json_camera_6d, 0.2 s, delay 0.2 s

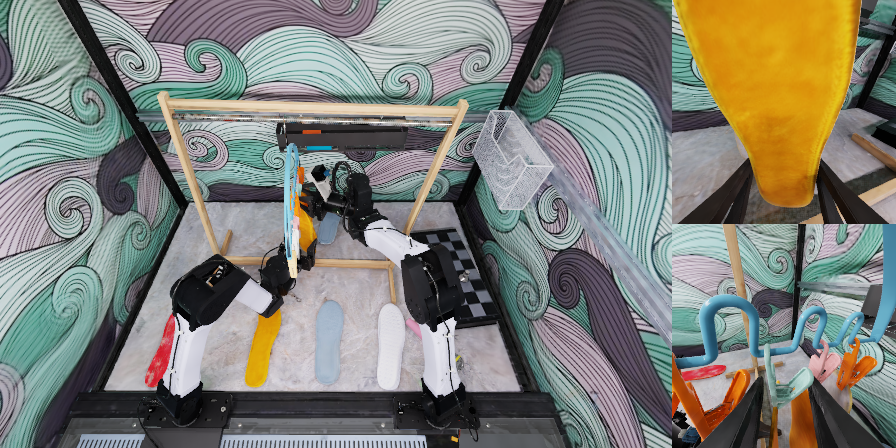R -105 -84 829, -94 -25 24, 35 -73 59, 42. L -98 51 953, 33 -70 63, 94 22 -26, 61. Camera 877, -1 -65 -76
{"right": {"position": [-0.105, -0.084, 0.829], "rotation": [-0.022, -0.635, -0.772, 0.346, -0.729, 0.590], "gripper": 0.042}, "left": {"position": [-0.098, 0.051, 0.953], "rotation": [-0.047, -0.678, -0.734, 0.941, 0.216, -0.259], "gripper": 0.061}}

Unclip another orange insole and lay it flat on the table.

{"right": {"position": [-0.105, -0.084, 0.829], "rotation": [-0.020, -0.635, -0.772, 0.346, -0.729, 0.591], "gripper": 0.034}, "left": {"position": [-0.098, 0.051, 0.953], "rotation": [-0.047, -0.678, -0.734, 0.941, 0.216, -0.259], "gripper": 0.055}}
